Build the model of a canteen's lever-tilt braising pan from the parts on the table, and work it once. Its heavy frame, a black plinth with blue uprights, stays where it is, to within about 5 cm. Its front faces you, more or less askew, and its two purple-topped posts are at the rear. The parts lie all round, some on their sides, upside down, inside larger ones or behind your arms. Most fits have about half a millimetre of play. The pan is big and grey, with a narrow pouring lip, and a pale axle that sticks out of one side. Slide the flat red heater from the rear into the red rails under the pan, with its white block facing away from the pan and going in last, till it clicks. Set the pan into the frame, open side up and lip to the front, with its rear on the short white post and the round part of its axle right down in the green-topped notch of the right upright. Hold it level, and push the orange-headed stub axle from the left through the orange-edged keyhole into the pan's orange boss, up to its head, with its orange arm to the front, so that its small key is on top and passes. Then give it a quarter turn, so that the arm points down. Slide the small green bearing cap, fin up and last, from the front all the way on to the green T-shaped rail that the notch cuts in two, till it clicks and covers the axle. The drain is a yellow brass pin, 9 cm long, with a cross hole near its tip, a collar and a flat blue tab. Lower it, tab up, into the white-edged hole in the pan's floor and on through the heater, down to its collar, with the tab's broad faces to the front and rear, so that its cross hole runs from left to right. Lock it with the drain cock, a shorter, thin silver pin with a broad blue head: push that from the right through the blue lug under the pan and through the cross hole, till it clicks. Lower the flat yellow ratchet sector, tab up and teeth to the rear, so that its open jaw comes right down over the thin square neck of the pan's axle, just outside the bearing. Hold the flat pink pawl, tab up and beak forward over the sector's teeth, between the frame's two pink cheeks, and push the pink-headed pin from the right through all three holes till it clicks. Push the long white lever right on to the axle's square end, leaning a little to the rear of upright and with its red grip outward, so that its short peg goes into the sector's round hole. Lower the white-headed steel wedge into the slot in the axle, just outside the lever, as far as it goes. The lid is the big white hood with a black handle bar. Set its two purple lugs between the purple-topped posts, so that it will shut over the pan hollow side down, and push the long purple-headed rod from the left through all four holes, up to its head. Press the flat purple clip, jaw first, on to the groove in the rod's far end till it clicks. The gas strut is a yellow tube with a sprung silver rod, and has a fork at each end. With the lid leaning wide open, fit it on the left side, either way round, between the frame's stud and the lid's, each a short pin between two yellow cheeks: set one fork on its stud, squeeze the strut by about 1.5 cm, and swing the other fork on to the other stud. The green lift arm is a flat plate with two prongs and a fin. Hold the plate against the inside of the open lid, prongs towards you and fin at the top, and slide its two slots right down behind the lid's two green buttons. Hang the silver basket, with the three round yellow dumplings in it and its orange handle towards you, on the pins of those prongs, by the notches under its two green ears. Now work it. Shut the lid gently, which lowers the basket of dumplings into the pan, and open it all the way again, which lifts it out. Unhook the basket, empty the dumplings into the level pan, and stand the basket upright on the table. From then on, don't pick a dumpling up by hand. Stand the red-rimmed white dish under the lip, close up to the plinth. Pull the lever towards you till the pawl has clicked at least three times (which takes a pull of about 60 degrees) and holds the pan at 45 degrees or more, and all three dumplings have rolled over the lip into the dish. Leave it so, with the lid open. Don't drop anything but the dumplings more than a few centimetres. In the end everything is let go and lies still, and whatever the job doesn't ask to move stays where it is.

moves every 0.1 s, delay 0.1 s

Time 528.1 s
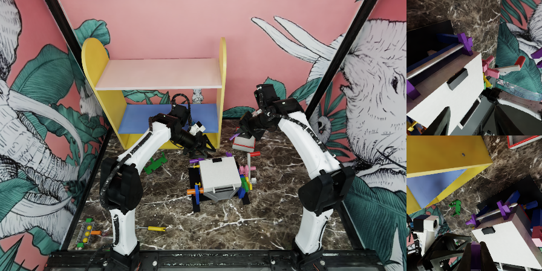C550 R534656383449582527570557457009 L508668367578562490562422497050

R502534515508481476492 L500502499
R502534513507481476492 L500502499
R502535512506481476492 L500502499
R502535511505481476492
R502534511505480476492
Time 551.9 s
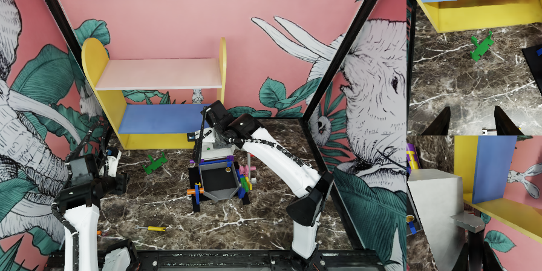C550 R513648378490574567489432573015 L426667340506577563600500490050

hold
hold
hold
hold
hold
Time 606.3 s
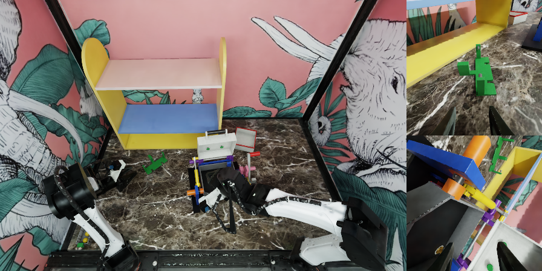C550 R509682347452559565444422529049 L420709372567528568570507429038

L514506496496501495500
L511505495496501495500
L509505493496501496500
L508505493497501496500
L508505493497501497500
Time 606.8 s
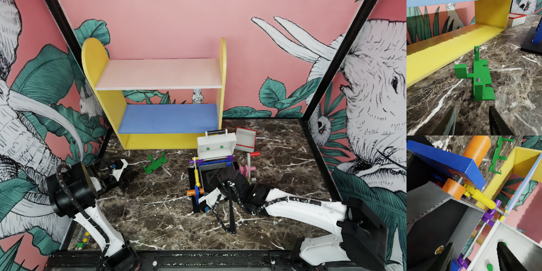C550 R509682347452559565444422529049 L422709372568527568569505428038

L508505493497501497500
L508505494497501497500
L506503496498501497500
L503502498
hold
hold
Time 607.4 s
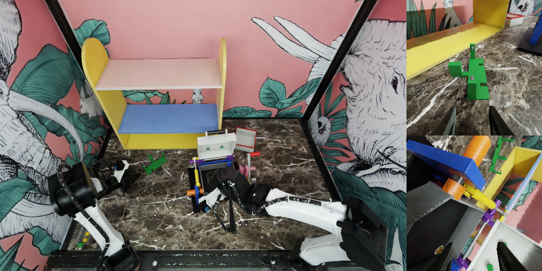C550 R509682347452559565444422529049 L423711371569528566569501428038

L501498499
L501498499
hold
hold
hold
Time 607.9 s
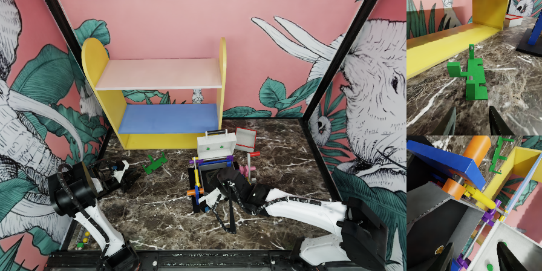C550 R509682347452559565444422529049 L424711371570527566569500427038

hold
L504502506
L509504511
L511506514
L509507514500499500500
L502506512
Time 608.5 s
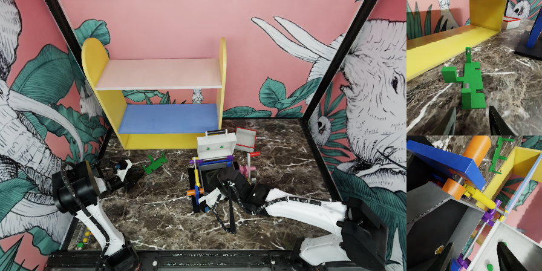C550 R509682347452559565444422529049 L428711373572525565567499426038

L499505511501497502500
L499504511501497503500
L501505511500497503500
L502506511500497503500
L502507511500497503500
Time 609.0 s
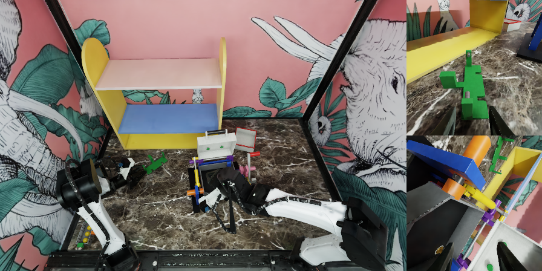C550 R509682347452559565444422529049 L430712375572524565567499426038

L501507510500497503500
L498506508500497503500
L496504506500497503500
L496504505500497503500
L496504505500497503500
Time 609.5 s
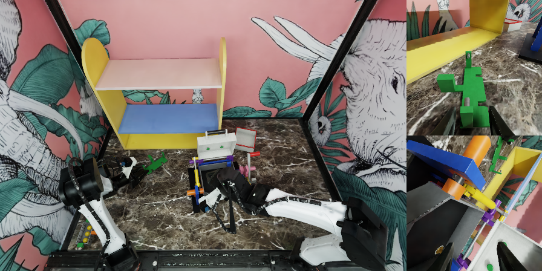C550 R509682347452559565444422529049 L431713377573523565567498426038

L496504505500497503500
L497504504500498503500
L498503502
L499501501
hold
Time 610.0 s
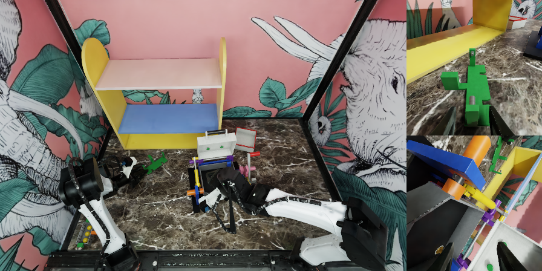C550 R509682347452559565444422529049 L430714378570525566569499427038

hold
hold
L500499500500500500463
L500499500500500500463
L500499500500500500484
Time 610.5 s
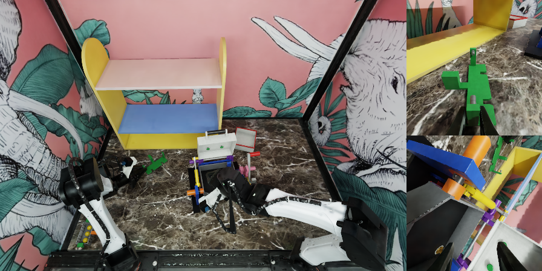C550 R509682347452559565444422529049 L430714378570526567569500428014

L500499500500500500490
L500499500500500500490
L500499500500500500490
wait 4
R508499502495506503500 L501496499499500499490
R517498503490512506500 L501492498497500499490
R525494506486518510500 L502478497500501500490
R530487508486522513500 L503465497504502502490
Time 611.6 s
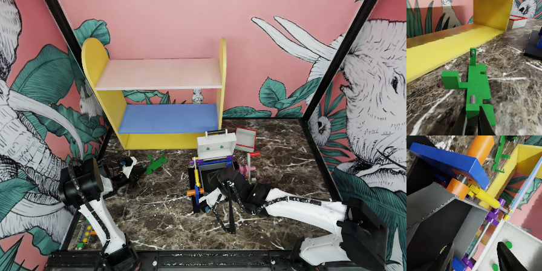C550 R512684348456563564448424539049 L430713377570527566569497428011

R531480508486524515500 L507458492514504506490
R531479506486524515500 L513458485520507509490
R532481504486524515500 L519464476523509510490
R534484502486524515500 L522464474526511512490
R534485499487524515500 L523461473529511513490
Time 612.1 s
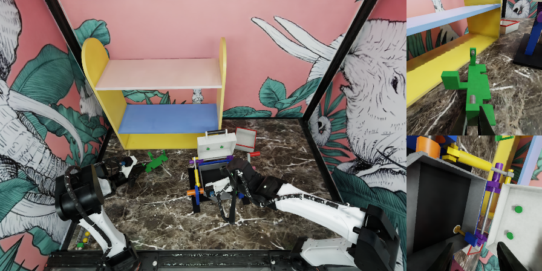C550 R522677351464565567473424559049 L434702373571524567565514426011

R533485498487524515500 L524460474530512514490
R532484497488523515500 L525461478530512514490
R533484497489523515500 L525462481529512514490
R533486496489523514500 L525464483528511513490
R532486495489523515500 L524465484528510513490
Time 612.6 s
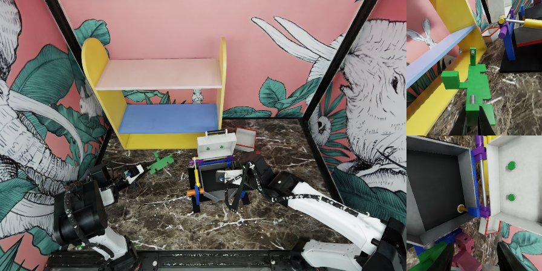C550 R534672352472568567504431572049 L443690364575516564551547428011

R533486494489523515500 L524465485527510512490
R534487494490522515500 L524465486527510512490
R535487493491522516500 L524465485527510511490
R535488492491522516500 L524467483527509511490
R534488491492522516500 L524469480527509511490
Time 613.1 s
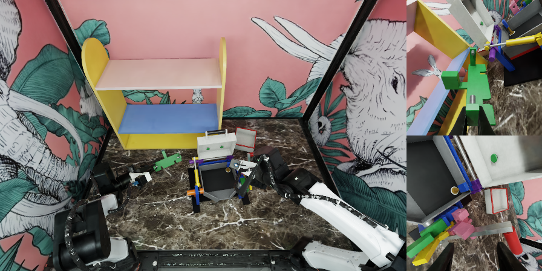C550 R546668352480572567536442573049 L453678359580510559533574442011

R533488491492522516500 L523469479528509510490
R533490491492521516500 L522469479528508510490
R534492490493521516500 L521471478528507509490
R534494490493521516500 L521471478529507509490
R533496489494520516500 L520472480529506509490
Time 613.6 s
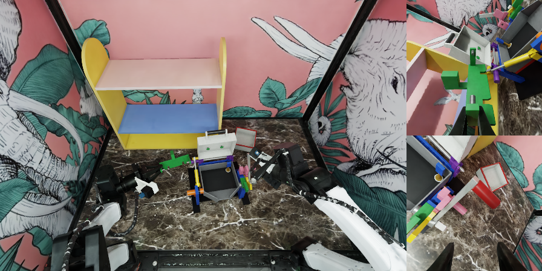C550 R561664350487574566565456562049 L463667351586503551517592466011

R532498490494520516500 L522474489530503508490
R532499490494520517500 L523476496530500508490
R530501489494518516500 L528483509527498506490
R528502489495517515500 L530488520524496504490
R518503489496512512500 L523491523519494503490
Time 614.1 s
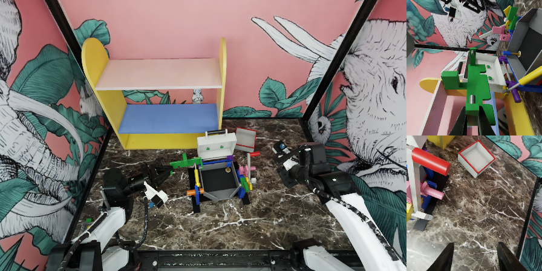C550 R577663348493576565588474540049 L476661346591496541505600497011

R519504489497513513500 L523491527517493502490
R524506488497515514500 L525487527517494501490
R519507490497512511500 L519487523514495500490
R521509488497512511500 L519492522512494500490
R523509488497514512500 L522492520513494500490
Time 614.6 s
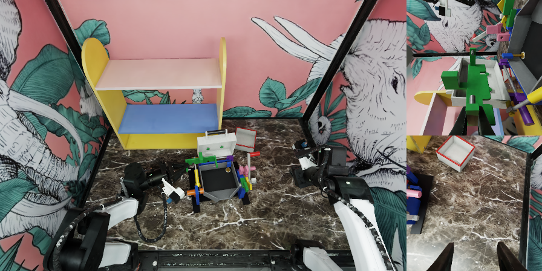C550 R587663346496576565596486523049 L487665353591497541501600505011

R533510485498519513500 L530496521513496501490
R533509483499519513500 L533500520512496501490
R517508487499512510500 L519495517511495500490
R503506491499504508500 L517494515510496499490
R493505496499499506500 L515493514509498498490
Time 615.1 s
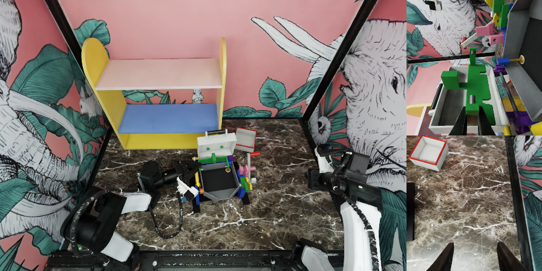C550 R601665343504576564600495499049 L499671356592499540497600509011

R493505496499499504500 L517495514508499498490
R495505496499499503500 L510492515506499498490
R496505496499500503500 L502486518506498497490
R497504496 L497481520507497497490
R498502498 L497484518505498497490
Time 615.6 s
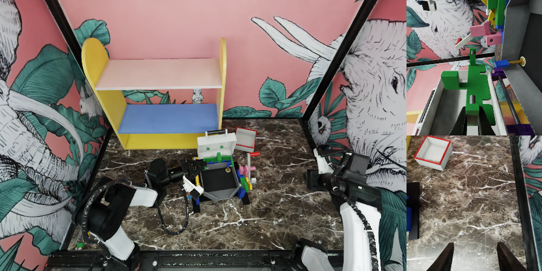C550 R599666342500577564600499501049 L504672360592499539496599513011

L495488517504498498490
L496490516503498498490
L496491515503498498490
L496490515503498498490
L497491513503499498490
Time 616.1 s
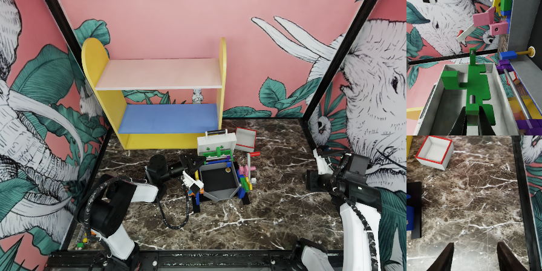C550 R598666342500577564600500501049 L503671364591498540496599514012

L497491510503499498490
L498492507503499498490
L497492506502499498490
L497492506502499498490
L497492506502499498490
L498492506502499498490
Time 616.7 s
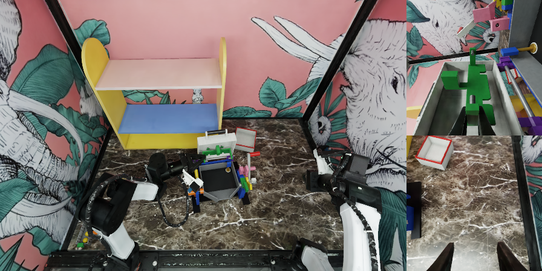C550 R598666342500577564600500501049 L502671365591497541496599515012

L499493504
L500495501
L500497500
hold
hold
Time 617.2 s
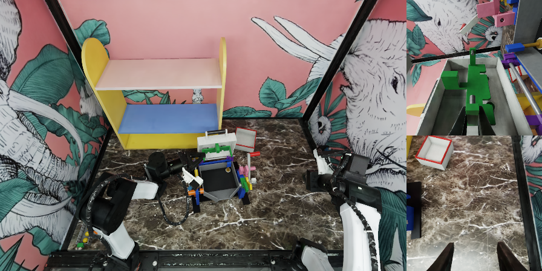C550 R598666342500577564600500501049 L502669366591495541498599516012

hold
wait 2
L500498502
L499495504
L499493506
L499492506
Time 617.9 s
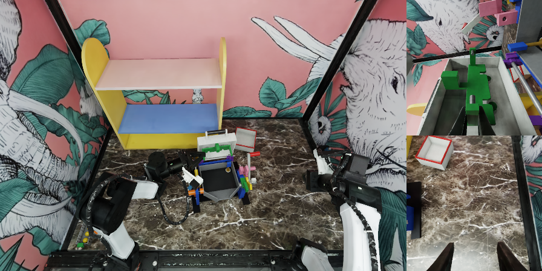C550 R598666342500577564600500501049 L502668367591495541498599517012

L499494505
L498495505
L497495505
L497495505
L497494505
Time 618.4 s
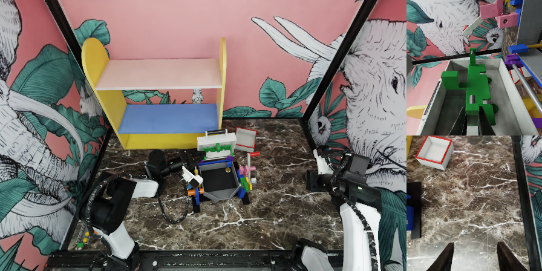C550 R598666342500577564600500501049 L503668367592495539498599516012

L497495505
L497495505
L497494505
L497495505
L497495504
L497495504502497500490
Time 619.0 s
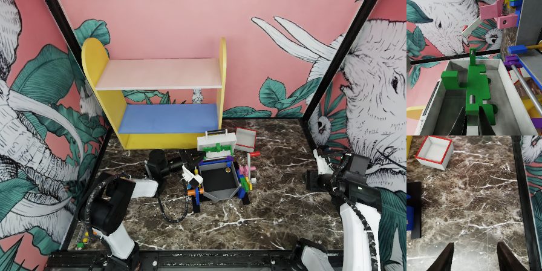C550 R598666342500577564600500500049 L503668367592497538498599514012

L497495504502498500490
L497495504502498500490
L498495504502498500490
L498495504503498500490
L498495504503498499490
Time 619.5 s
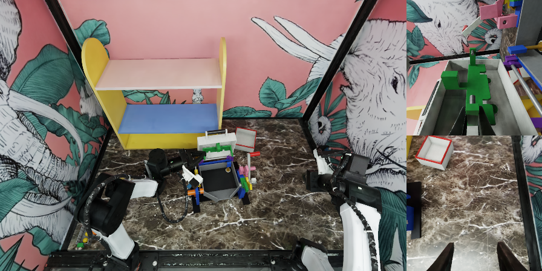C550 R598666342500577564600500500049 L503668367592497539497599513012

L498495504503498499490
L498495504503498499490
L498495503502498499490
L498496503502498499490
L498495503502498499490
L498495503502498499490
L498496503502498499490
L498496503502498499490
L498496503
L498496503
L497494505503497499490
L496493507503496499490
L496493507503496499490
L496493507503496499490
L496493507503496499490
L496493507503496499490
L496493507503496499490
L496493507503496499490
L496493507503496499490
L496493507503496499490
L496493507503496499490
L496493507503496499490
L496493507503496499490
L496493507503496499490
L496493507503496499490
L498495502502497499490
L500497497501499500490
L501497494
L501498490
L500498493501498499490
L499501497500498500490
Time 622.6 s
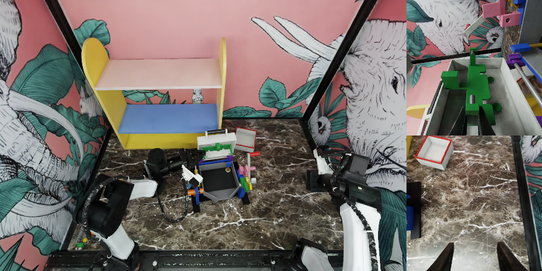C550 R599666342500577564600500500049 L502666367592496540498599515012

L499503498
L499503500
L499502503
L498502506
L498502506
L498502506
L498502506
L498502506
L498502506
L498502506
L498502506
L498501506
L499502506
L498502506
L498502506
L498502506
L498502506
L498502506
R491499505502502497485 L500501498
R483497511504504495485 L502501490
R469495514506503495491 L502501486
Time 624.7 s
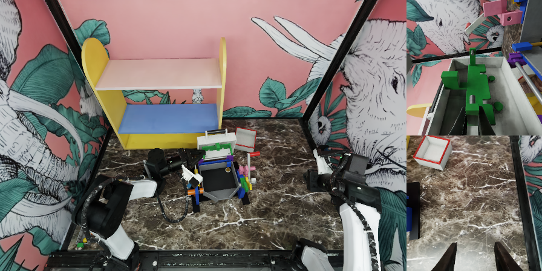C550 R596667343501577564600497502035 L502666367592496540498599515012

R467492514508503496500 L502502482
R480492511508505498500 L503503482
R480491509509506499500 L506505474499503500490
R476490509510505500500 L508506467497505500490
R473490508510502501500 L509507464497507501490
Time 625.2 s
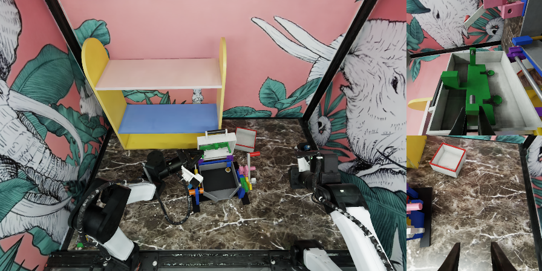C550 R583665346501572569600494505034 L500666367588496548496599515012

R471489507510501502500 L510510462493510502490
R471489507511502503500 L507513463490511502490
R466488506511499504500 L504515463487511503490
R463489505510499505500 L502516463487510502490
R463489505509499505500 L501517464486509502490
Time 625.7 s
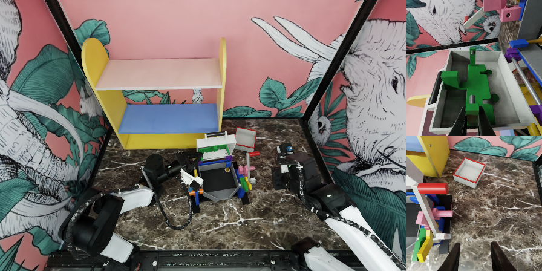C550 R566662347493563577599495513034 L499665363586501552493599509012

R460490505509498505500 L500517465485509501490
R471491505508500505500 L502518467486510501490
R472490505507501505500 L501519467486510501490
R468490504507501506500 L500520465485510501490
R459490503507499506500 L498522463483510502490
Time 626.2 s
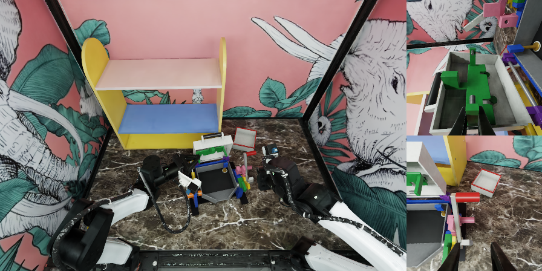C550 R553661347485558580598498520034 L496665361584505554492600503012

R469488504506500506500 L500522466484510501490
R470484505507502508500 L500522466484510501490
R467480505508503509500 L500522465485510500490
R457478503509502510500 L498522462484509501490
R468481503507503509500 L500522465485510500490
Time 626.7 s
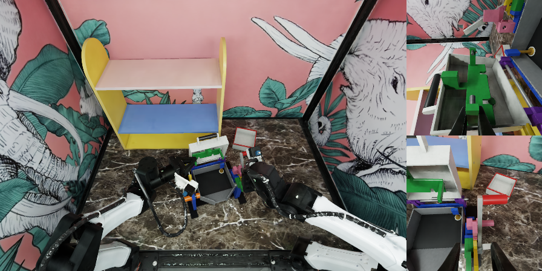C550 R538661346479555581597501524034 L493665358583509556492600496012

R470481503507505510500 L500523464484510500490
R467481502507506511500 L504524463484511500490
R457481499508505512500 L503524460483511500490
R468484500507504510500 L507525462484512500490
R471487498506504509500 L512525467485513499490
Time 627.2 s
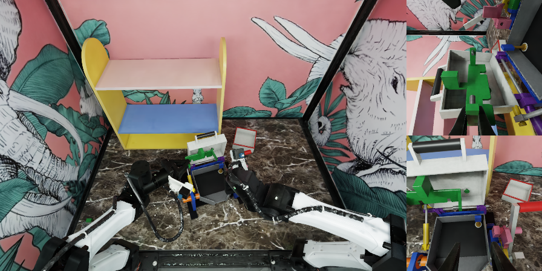C550 R523660345475550583597507525034 L487664354578513561491599490012

R472487496505503508500 L515526470487515499490
R468489494505501507500 L516526471487515499490
R470492493504500506500 L517526471488515499490
R477491496504501506500 L517526471488515499490
R484489498504502506500 L516525472488515499490
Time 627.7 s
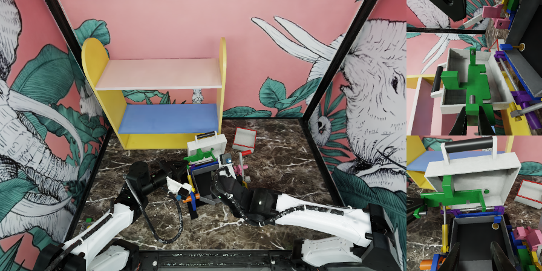C550 R512661342471546584596511527034 L486665353578514561492599487012

R487490503503503505500 L515520476490514500490
R489492506503503504500 L512513481493512500490
R489494507503503504500 L509509486495509500490
R490496507503503503500 L506507490496507500490
R491495507503502503500 L504505494498504500490
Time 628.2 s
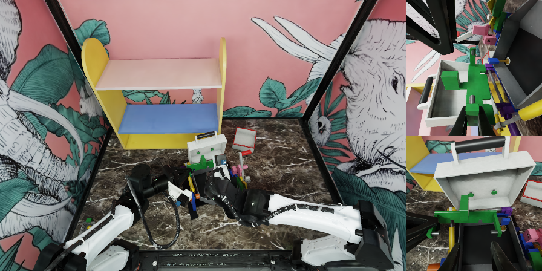C550 R508662343471544585596513526034 L489669348584518551491598480012

R491495507502502503500 L502503497
R491495507502502503500
R493494506502502502500
R495493505502502502500
R497491504502502502500 L500499501
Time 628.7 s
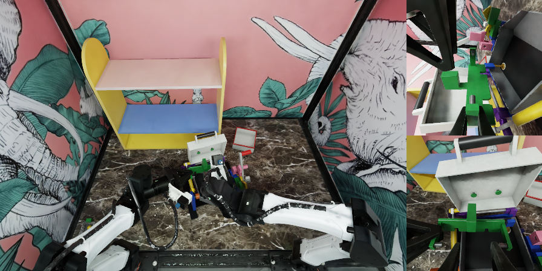C550 R506663344471544585596513526034 L490670346585519549491597479012

R497491504502502502500 L499499501
R497491504502502502500 L499499501
R498492504502502502500 L499499502
R499493503502502502500 L499498502
R500496502 L499498502
R500498501 L499498502
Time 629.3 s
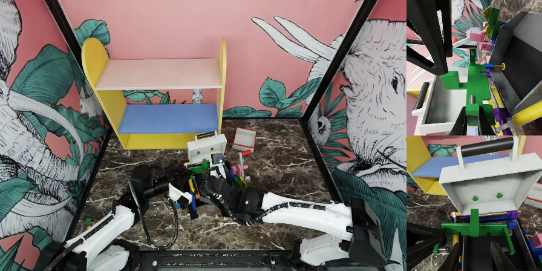C550 R505661344471542586596515526034 L490670346585519549491597479012

L499498502
L499498502
L500498501
hold
hold
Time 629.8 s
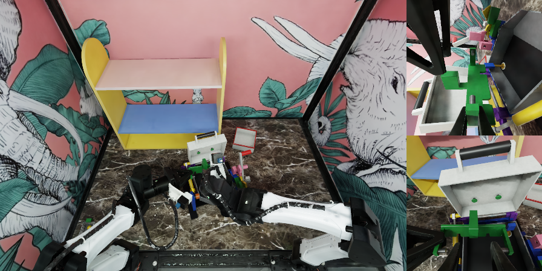C550 R505661345472542586596515524034 L490670347585519550491597479012

hold
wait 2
R497504507
R495506512500498500500
R494508516
R493508514500497500500
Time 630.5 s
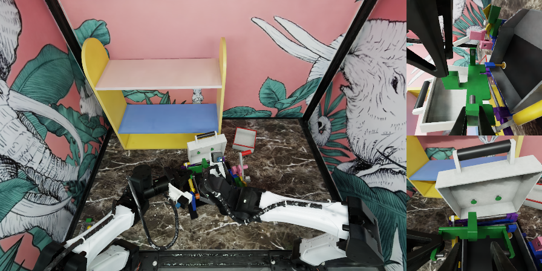C550 R505662347473541587596515523034 L490670347585519550491597479012

R492506507500496500500
R492506505500495499500
R494506505499496499500
R495508507499496499500
R495509507499496498500
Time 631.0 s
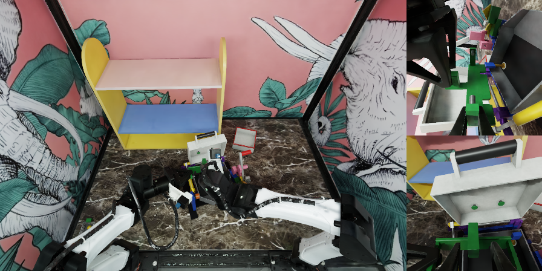C550 R503663351472540587596517523034 L490670347585519550491597479012

R494508507499496498500
R494507505499496498500
R495506503499496499500
R496503501499497499500
R497501500500497499500
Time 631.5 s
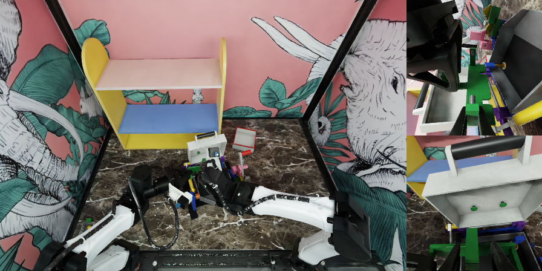C550 R502665354471541587596516524034 L490670347585519550491597479012

R497502499500497499500
R497502499499497499500
R498503499
R499503499
R500502500
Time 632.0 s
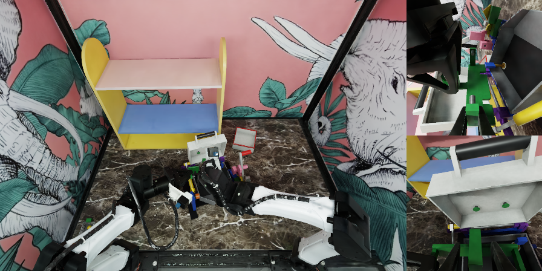C550 R502665354470541586595516526034 L490670347585519550491597480012

hold
R501502500
hold
hold
hold
R501501500500500500466
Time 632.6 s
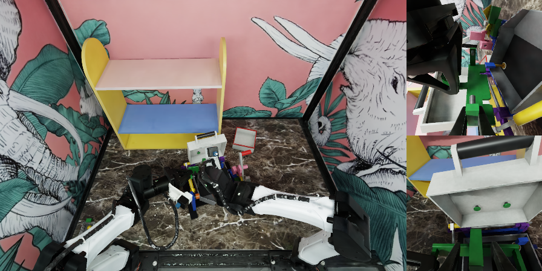C550 R501665354469541586595516527034 L490670347585519550491597480012

R501501500500500500466
R501501499500500500487
R500501499500500500489
R500501499500500500489
R500501499500500500489
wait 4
L500499499500501500514
L501499498500501500510
